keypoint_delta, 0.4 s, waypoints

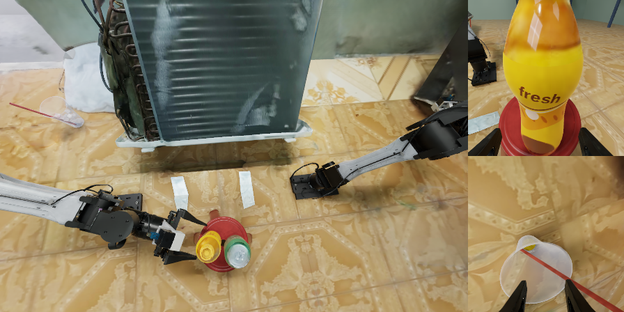R 790 547 291, 30 95 12, 94 -27 -18, 41. L -59 503 -59, 94 22 -27, -27 -1 -96, 78. Camera 696, 7 94 33, 100 -7 0

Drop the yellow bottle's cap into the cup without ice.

R491460496499501501507496500 L490483502493520498495520506
